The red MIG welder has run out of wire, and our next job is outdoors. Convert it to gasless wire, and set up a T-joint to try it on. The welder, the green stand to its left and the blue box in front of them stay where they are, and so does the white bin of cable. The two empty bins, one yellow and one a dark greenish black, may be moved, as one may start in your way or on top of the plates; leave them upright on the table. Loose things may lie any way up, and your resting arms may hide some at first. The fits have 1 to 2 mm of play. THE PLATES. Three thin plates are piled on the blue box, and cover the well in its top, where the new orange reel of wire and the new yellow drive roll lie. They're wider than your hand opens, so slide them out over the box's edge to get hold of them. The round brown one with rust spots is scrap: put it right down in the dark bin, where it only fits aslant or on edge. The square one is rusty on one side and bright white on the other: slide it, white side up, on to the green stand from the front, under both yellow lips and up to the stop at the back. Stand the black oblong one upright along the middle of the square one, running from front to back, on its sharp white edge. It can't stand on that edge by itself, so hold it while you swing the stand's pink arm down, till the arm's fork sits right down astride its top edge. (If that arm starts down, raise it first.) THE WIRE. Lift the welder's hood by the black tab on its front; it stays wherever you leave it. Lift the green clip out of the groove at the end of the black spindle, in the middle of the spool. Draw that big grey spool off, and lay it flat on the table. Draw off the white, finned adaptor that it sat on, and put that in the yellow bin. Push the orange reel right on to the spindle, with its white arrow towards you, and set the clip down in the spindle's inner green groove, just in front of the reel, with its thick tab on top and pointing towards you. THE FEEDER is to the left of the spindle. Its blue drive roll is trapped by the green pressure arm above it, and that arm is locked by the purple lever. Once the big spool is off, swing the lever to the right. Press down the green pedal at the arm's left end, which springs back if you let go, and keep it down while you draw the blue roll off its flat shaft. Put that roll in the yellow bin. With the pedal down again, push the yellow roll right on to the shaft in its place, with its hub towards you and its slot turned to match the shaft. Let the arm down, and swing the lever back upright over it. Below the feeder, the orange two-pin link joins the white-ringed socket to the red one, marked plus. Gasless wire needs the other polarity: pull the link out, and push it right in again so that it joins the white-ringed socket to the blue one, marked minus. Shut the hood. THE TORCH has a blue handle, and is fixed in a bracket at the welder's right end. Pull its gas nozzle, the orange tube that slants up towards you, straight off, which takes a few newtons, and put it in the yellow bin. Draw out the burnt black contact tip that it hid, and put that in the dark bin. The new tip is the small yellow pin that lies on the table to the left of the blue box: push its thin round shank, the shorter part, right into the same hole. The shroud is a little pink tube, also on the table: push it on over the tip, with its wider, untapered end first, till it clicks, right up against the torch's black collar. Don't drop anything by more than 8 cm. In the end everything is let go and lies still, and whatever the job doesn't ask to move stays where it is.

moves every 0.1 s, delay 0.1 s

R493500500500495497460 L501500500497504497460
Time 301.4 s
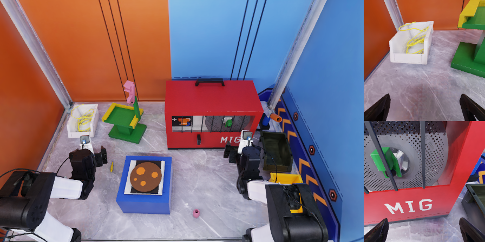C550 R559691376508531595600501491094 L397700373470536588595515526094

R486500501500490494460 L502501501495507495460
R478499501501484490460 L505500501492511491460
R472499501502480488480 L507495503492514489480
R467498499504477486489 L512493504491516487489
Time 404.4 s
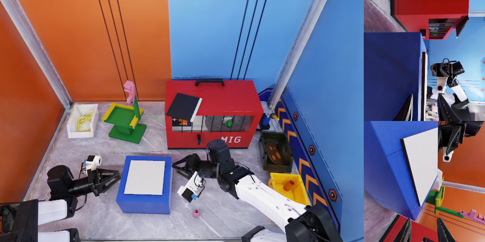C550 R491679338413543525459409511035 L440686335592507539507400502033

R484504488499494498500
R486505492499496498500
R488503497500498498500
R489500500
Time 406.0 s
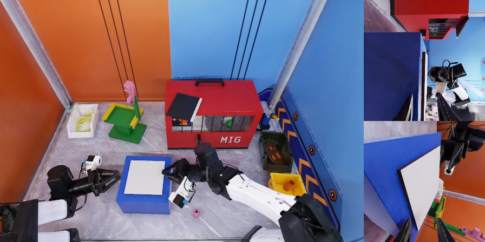C550 R482682333413545518456411508035 L440686335592507539507400502033

hold
R500502499
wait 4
R499502500
R498504500
R497506500
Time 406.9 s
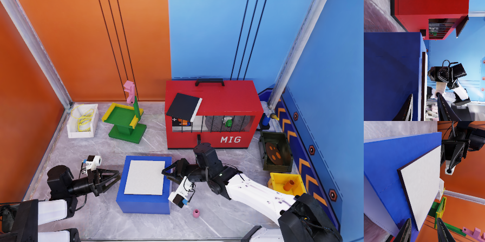C550 R482682333413546518455411509035 L440686335592507539507400502033

R496506501
R497503501
R498501501
hold
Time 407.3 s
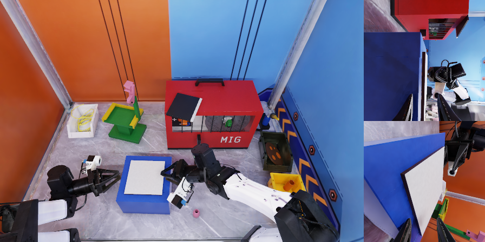C550 R481684333413547517454412510035 L440686335592507539507400502033

hold
R497502501
R494505501 L501500500
R489505500
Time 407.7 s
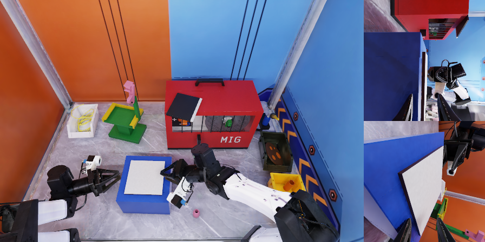C550 R480684333413546517455411509035 L440686335592507539507400502033

R486504501
R484503501499500500500
R483503501
R484503501
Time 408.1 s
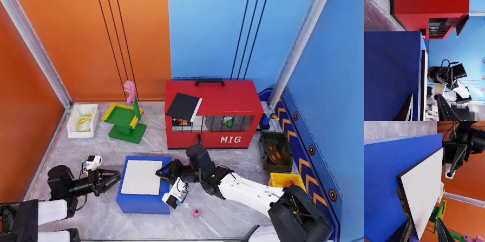C550 R476684333412545517455411508035 L440686335592507538507400502033

R484502501
R489501502
R490499503
R491499503
